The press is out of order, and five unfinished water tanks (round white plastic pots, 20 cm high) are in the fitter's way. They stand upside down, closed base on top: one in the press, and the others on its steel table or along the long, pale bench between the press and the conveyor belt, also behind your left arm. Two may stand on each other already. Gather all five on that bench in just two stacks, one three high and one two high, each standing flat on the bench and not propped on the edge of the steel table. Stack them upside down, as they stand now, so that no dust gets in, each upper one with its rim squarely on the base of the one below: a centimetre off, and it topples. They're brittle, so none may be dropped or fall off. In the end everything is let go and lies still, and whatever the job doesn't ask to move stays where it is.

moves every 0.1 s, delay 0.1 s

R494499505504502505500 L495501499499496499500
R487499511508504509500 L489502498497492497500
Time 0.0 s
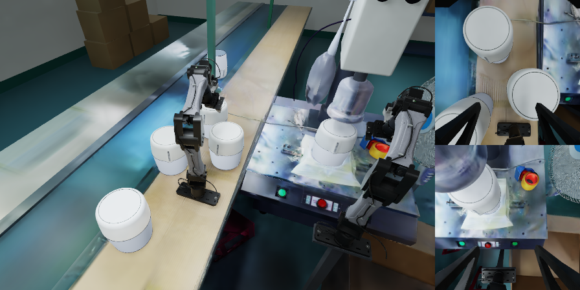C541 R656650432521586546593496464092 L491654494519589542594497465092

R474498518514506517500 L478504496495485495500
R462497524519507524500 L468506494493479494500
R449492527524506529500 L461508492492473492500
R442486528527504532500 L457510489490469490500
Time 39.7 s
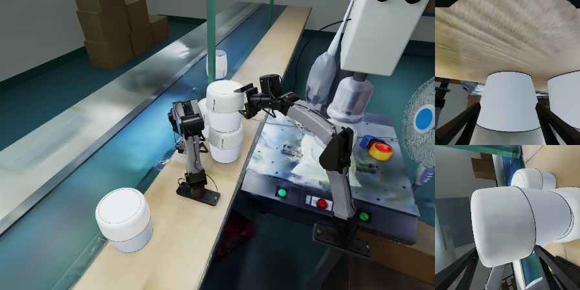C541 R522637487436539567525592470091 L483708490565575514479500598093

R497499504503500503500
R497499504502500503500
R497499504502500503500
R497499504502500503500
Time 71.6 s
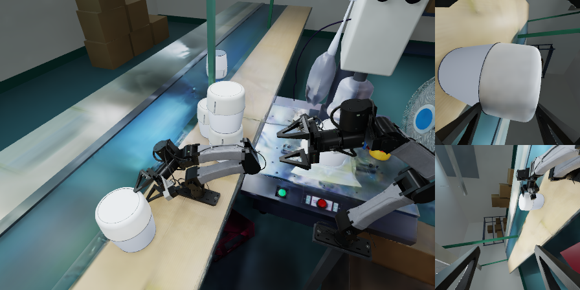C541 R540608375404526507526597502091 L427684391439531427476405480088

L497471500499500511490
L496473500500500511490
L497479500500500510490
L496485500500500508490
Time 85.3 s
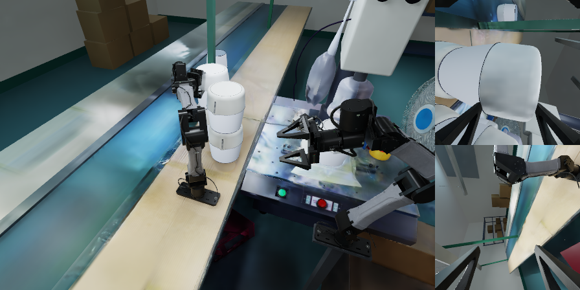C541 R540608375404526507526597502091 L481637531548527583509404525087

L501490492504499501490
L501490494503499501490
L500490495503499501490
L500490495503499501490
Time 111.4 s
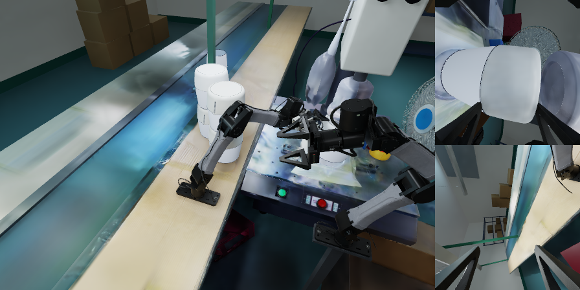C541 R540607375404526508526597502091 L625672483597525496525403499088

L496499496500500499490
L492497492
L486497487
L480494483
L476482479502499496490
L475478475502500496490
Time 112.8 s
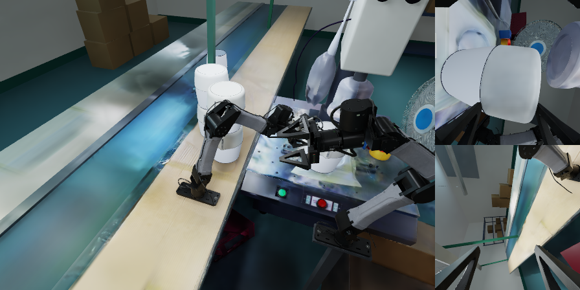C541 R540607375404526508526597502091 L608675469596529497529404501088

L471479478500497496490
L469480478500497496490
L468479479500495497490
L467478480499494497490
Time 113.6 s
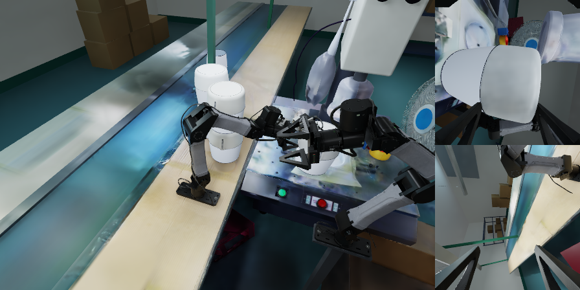C541 R540607375404526508526597502091 L592667457596528503528404500088

L474482493497487500490
L475482496497486499490
L477482499497485499490
L478483501497485500490
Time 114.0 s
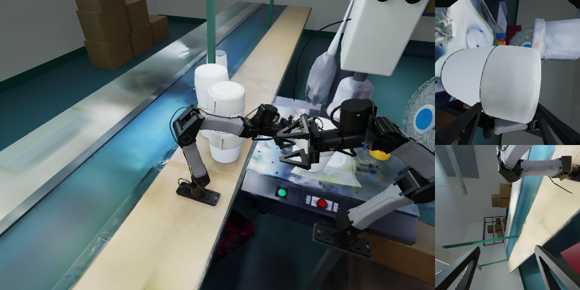C541 R540607375404526508526597502091 L586659453596527511527404502088

L480483503497484500490
L481479504497484499490
L482472505498484497490
L483463505499485495490
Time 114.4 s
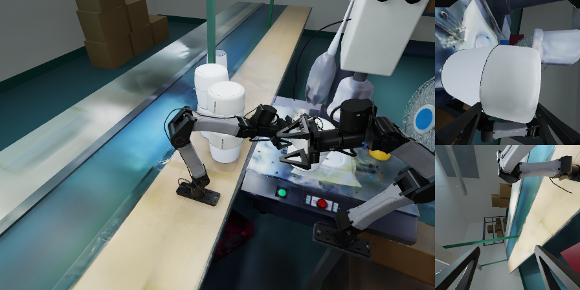C541 R540607375404526508526597502091 L582659452592532521531405506088

L483456506499485493490
L483454506499485492490
L482456506499484493490
L482459506499484494490
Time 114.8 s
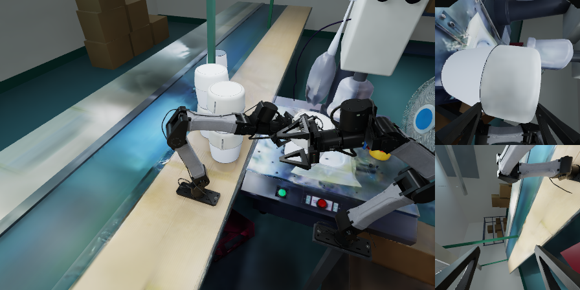C541 R540607375404526508526597502091 L579652452590532530531405508088

L481462508499484494490
L480464509499483495490
L478464510499483495490
L478463510499483495490
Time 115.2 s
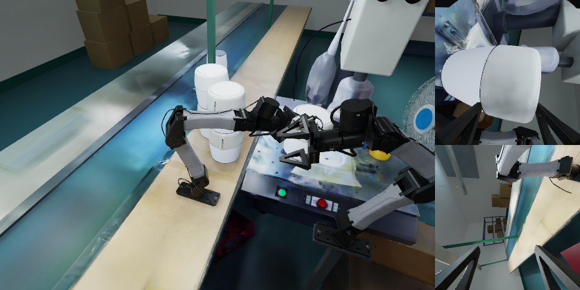C541 R540607375404526508526597502091 L577645451587531539529405510088

L477463511499483494490
L477464511499482495490
L476466511499482496490
L476468512499482497490
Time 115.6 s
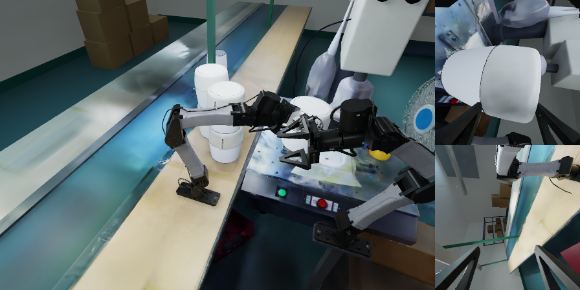C541 R540607375404526508526597502091 L574636452583529548526404513088

L477471513499483498490
L477476514499483499490
L479480514499485500490
L479482514499486502490
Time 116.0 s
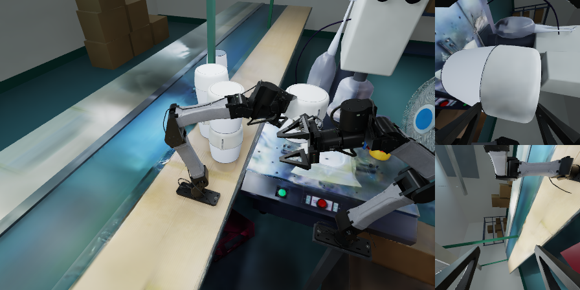C541 R540607375404526508526597502091 L569624453578526556521403515088

L480481513499488502490
L481479512499489501490
L484481511499490499490
L487485511499491499490
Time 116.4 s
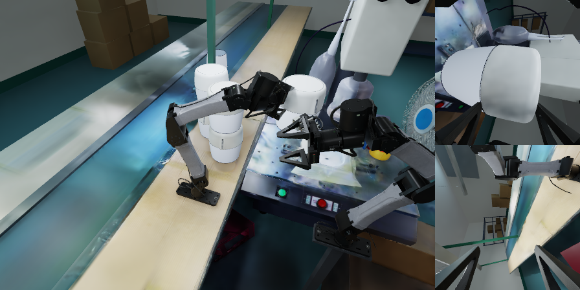C541 R540607375404526508526597502091 L566616455576525561519403516088

L490494510499492500490
L493501508499493501490
L494505508499493501490
L494505508499493501490
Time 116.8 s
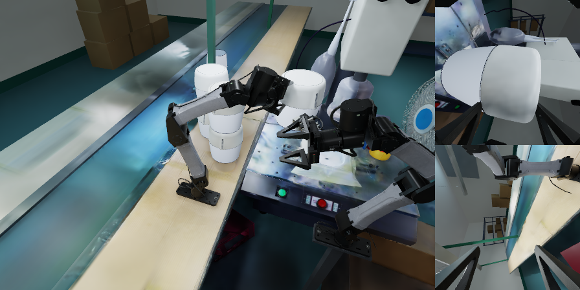C541 R540607375404526508526597502091 L564612455575524561518403517088

L494504508499493500490
L494503508499493500490
L495503507500494500490
L496503505500496501490
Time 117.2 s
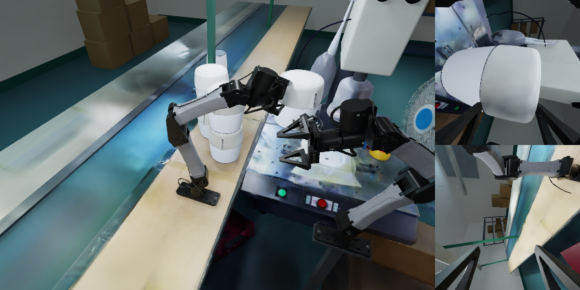C541 R540607375404526508526597502091 L564612456573525563517403518088

L498502503
L499503501
L500502500
hold
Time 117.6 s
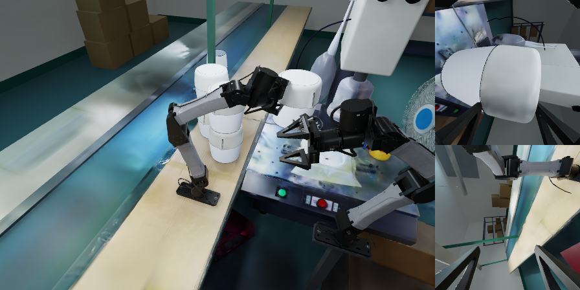C541 R540607375404526508526597502091 L563613457571525566517403518088

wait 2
L498498500500501502490
L495495500500502503490
L492486500500503503490
L490478501500505502490
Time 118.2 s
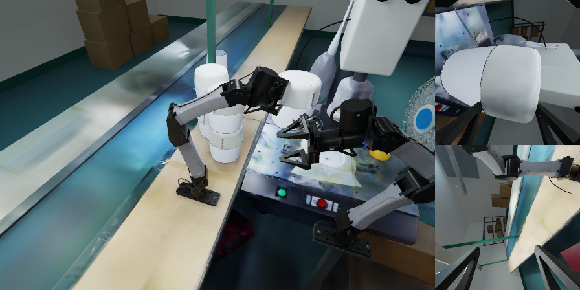C541 R540607375404526508526597502091 L562612457570527566519404518088

L490474500500508502490
L491475498500510502490
L494480495501513503490
L496483493501515504490
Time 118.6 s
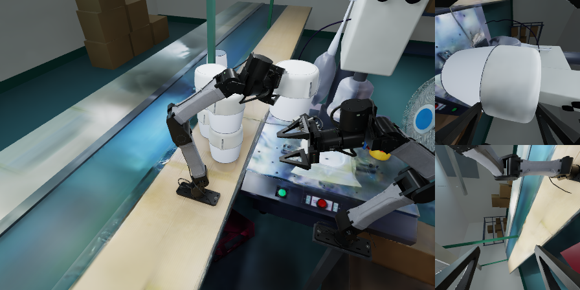C541 R540607375404526508526597502091 L558602460572525565517403519088

L497485491501516504490
L498483490501517503490
L497483488501518502490
L497483488501519502490
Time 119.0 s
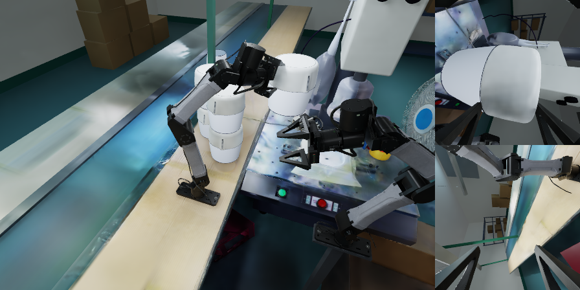C541 R540607375404526508526597502091 L555596461577526559519403518088

L496484487502519501490
L495484486502519501490
L494485485502519500490
L494483485503519499490
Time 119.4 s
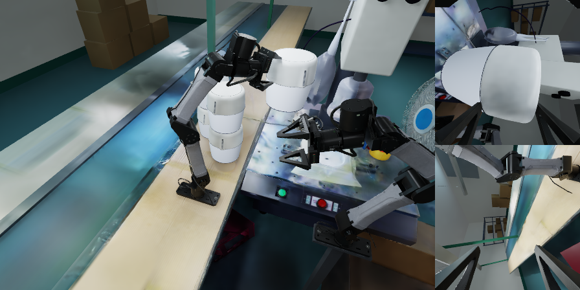C541 R540607375404526508526597502091 L551590461582526551521404516088

L492483487504518497490
L490481487504517496490
L487479489505514495490
L484475489505512493490
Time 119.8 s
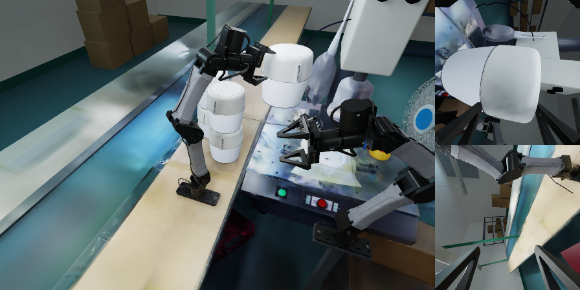C541 R540607375404526508526597502091 L545586463585525547520403515088

L483475492506510492490
L483476494507508492490
L483479495507507493490
L480477493509506493490
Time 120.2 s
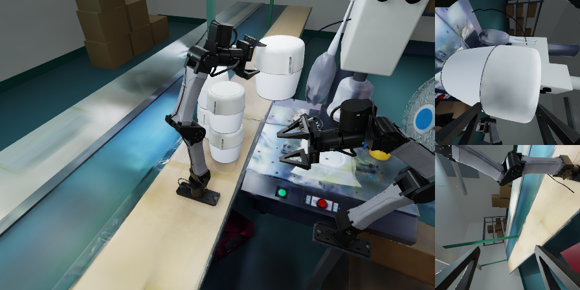C541 R540607375404526508526597502091 L537582467585520549515402514088

L476474489510504493490
L474473486511504493490
L474473485511503493490
L475477485511502494490
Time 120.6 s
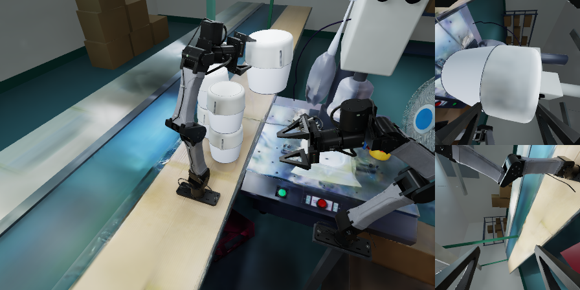C541 R540607375404526508526597502091 L529579473581516557510401514088

L478480486510501496490
L481483487509501497490
L483488492508501499490
L484492494507500500490
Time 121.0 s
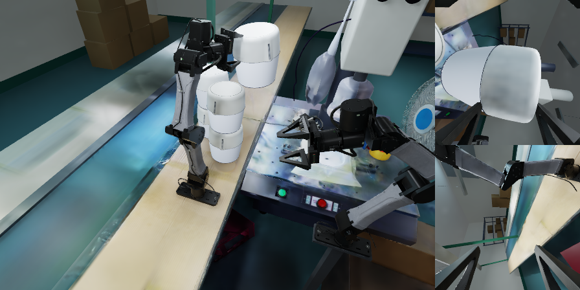C541 R540607375404526508526597502091 L518576475574511566505401511088

L484496492506500501490
L486499490505501502490
L488503492504501503490
L489506495503501504490
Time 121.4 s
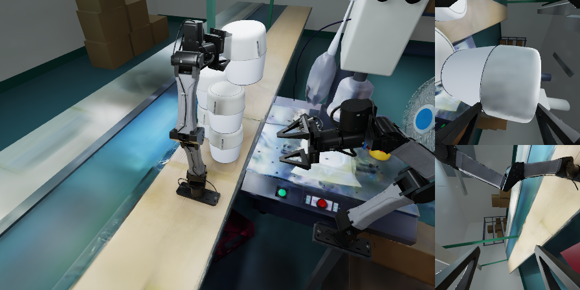C541 R540607375404526508526597502091 L508576477564511576504401511088

L491511497501501504490
L490512498501501504490
L493512497500502504490
L496508495501503504490
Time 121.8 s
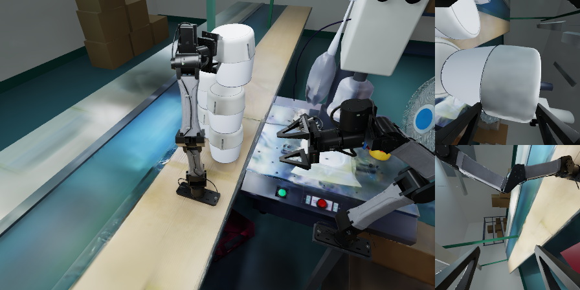C541 R540607375404526508526597502091 L500580480554514583505401514088

L502506493502505503490
L504506492501506502490
L506505492501507501490
L506501493503507501490
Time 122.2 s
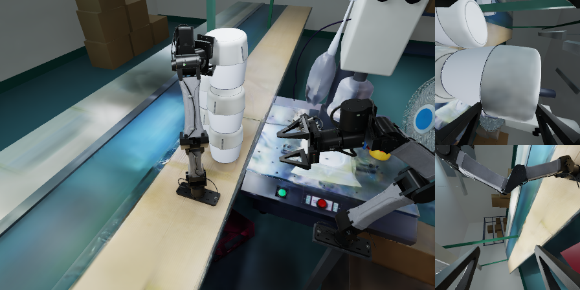C541 R540607375404526508526597502091 L495583481548517586505402517088

L509501493503509501490
L511499493503510501490
L513496492504510502490
L514495492504510502490
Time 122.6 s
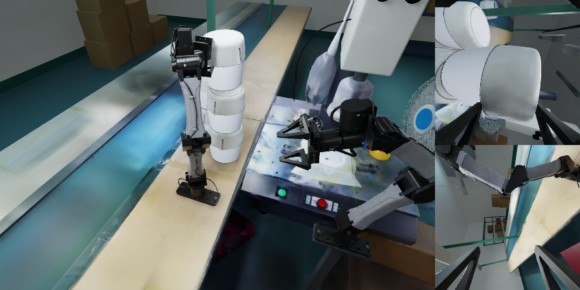C541 R540607375404526508526597502091 L494584481546518587505402518088

L514495492504510501490
L513495493504510501490
L512496493504509501490
L511496494503508501490
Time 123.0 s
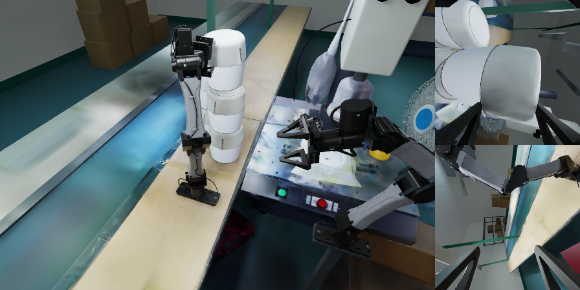C541 R540607375404526508526597502091 L495584481548518586506402517088

L508496495503506500490
L505496498502504500490
L503497499502502500490
L501498500
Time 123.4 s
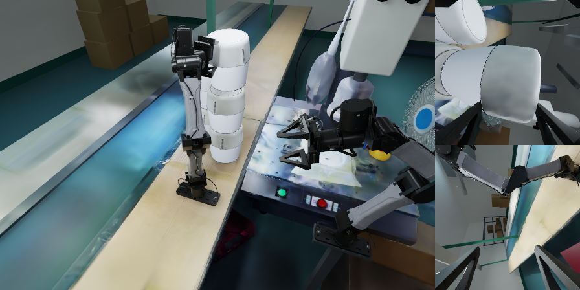C541 R540607375404526508526597502091 L497583479553516583507401515088

hold
hold
L498501502
L498502502
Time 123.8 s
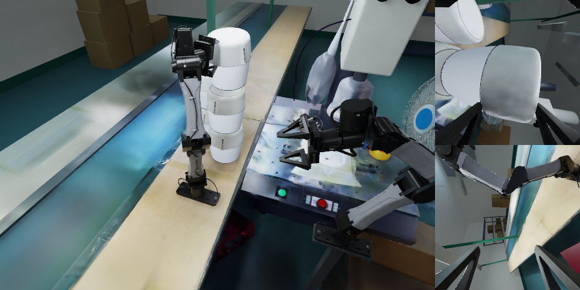C541 R540607375404526508526597502091 L497583479554515583508401513088

L498502502
L498502502
L498501501
hold
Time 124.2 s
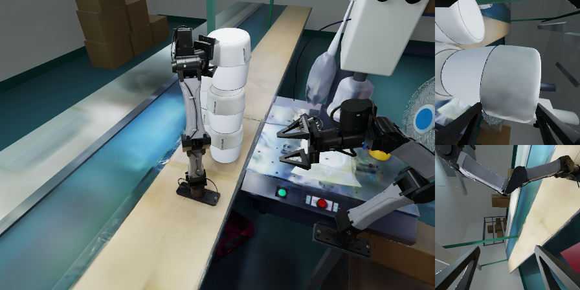C541 R540607375404526508526597502091 L497583479554515583508401513088

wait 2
L499502500
L499503500498499500490
L499504500
L499504499497500501490
L499506499496500501490
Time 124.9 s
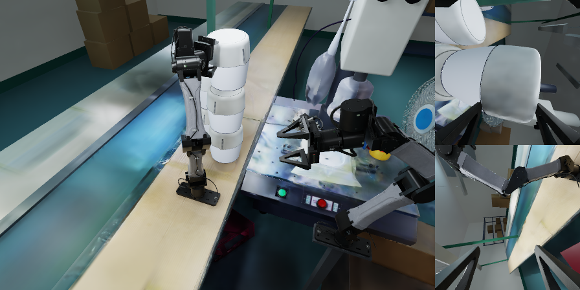C541 R540607375404526508526597502091 L497584479553516583508401514088

L499507499495500502490
L499510500494500502490
L498511501493500502490
L497512501493500502490
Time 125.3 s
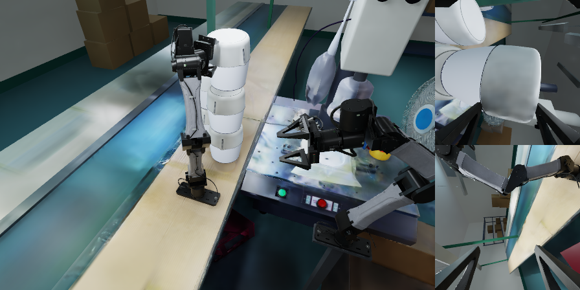C541 R540607375404526508526597502091 L497583479553517583509401514088

L497511501494500502490
L498510500495500501490
L500508499495501500490
L500507499496501500490
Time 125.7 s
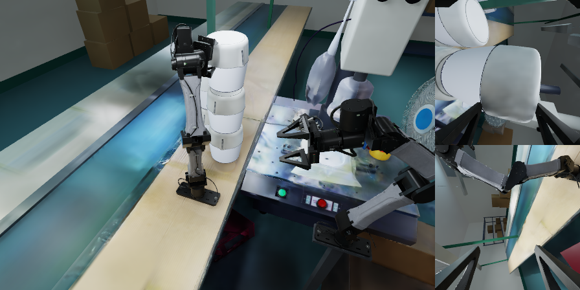C541 R540607375404526508526597502091 L496584480552520583511402517088

L500506499496501500490
L501506500497501500490
L502505499497502499490
L503503499
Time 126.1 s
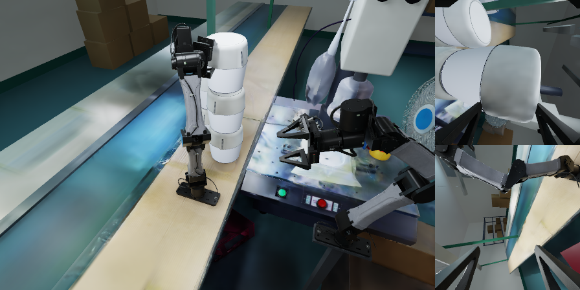C541 R540607375404526508526597502091 L495585480551522583511402519088

L503501499
L502500500
hold
hold
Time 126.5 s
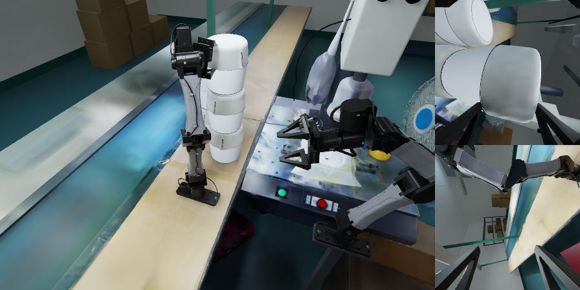C541 R540607375404526508526597502091 L496586480552523582511403521088

L501498499
L501498499
L500498499
L500498499
hold
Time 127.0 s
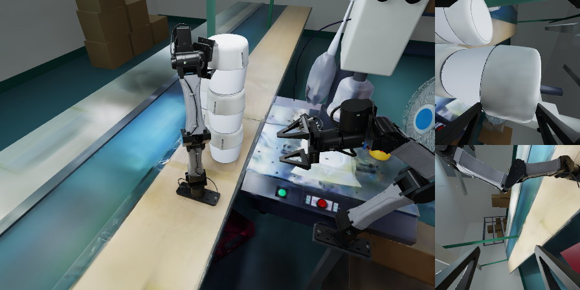C541 R540607375404526508526597502092 L496586479553523582511403520088

hold
hold
hold
L499501503499499500507
L499502504
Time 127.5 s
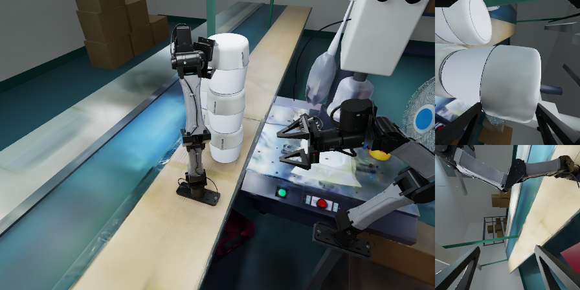C541 R540607375404526508526597502092 L496586479553522582511403520088

L498503505
L497504505500498500500
L497507504
L498506502501499500500
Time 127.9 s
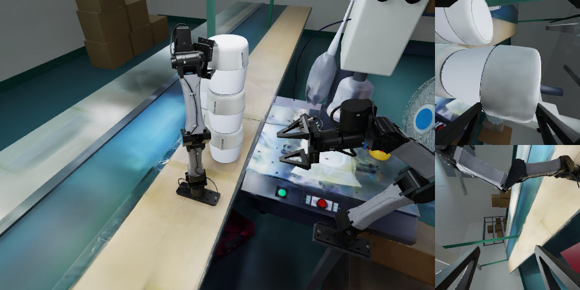C541 R540607375404526508526597502092 L496587480553524581510403522088

L499502499502498500500
L499504498
L499506500499498499500
L497508501497498499500
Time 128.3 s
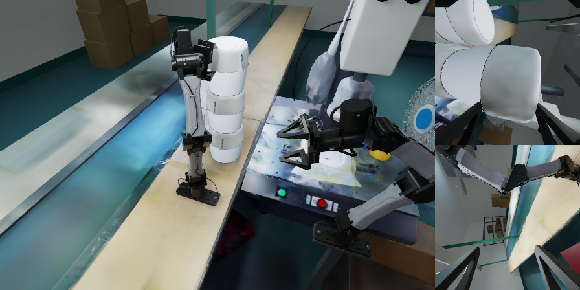C541 R540607375404526508526597502092 L496589480553523582511403521088

L497510502495498499500
L497512503494498499500
L497513503493498499500
L497515503492498499500
L497516503491498499500
L497517503491498499500
L498516503491498499500
L498516502491499500500
L498516503491499500500
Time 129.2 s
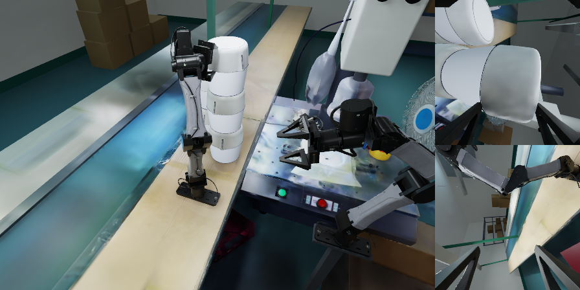C541 R540607375404526508526597502092 L496589480553523582511403520088

L499514501492499501500
L499514500492499501500
L499514501492499501500
L498514501493499501514
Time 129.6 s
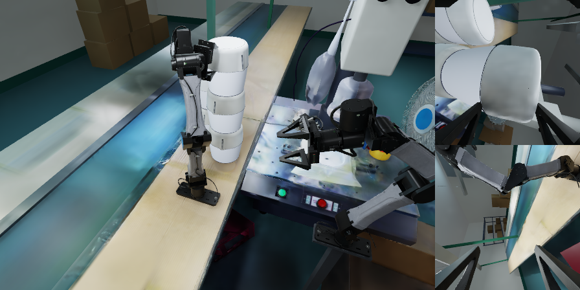C541 R540607375404526508526597502092 L496589480553524581512403521088

L497515502493498501505
L498511501495498501500
L498508500496498500500
L498505500498499501500
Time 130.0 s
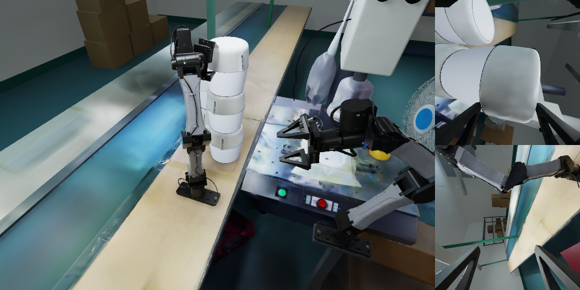C541 R540607375404526508526597502092 L496588480554524581512403521092

L498501500500499501500
L499502499
L499503500
L499507500497499500500
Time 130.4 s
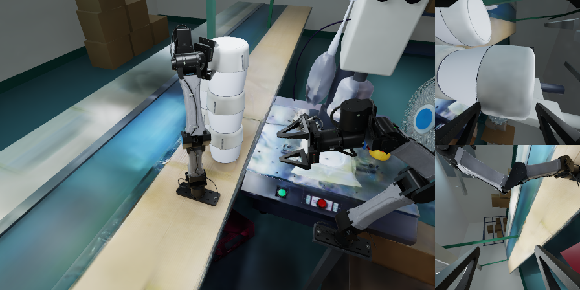C541 R540607375404526508526597502092 L497587480554522581513403518092

L498508500496499500500
L498508500496499500500
L499508500496499500500
L498509501495498499500
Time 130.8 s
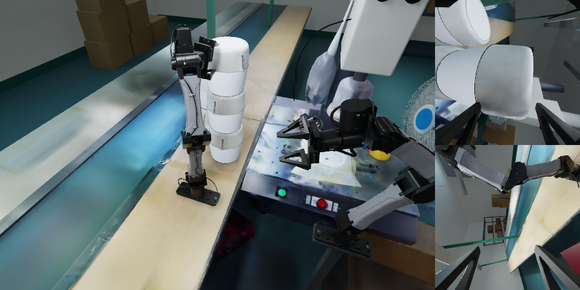C541 R540607375404526508526597502092 L497586480554522581514402517092

L498509501495498499500
L498509501495498499500
L497509501495498499500
L498508501496498499500
L498507501496499499500
L499505501
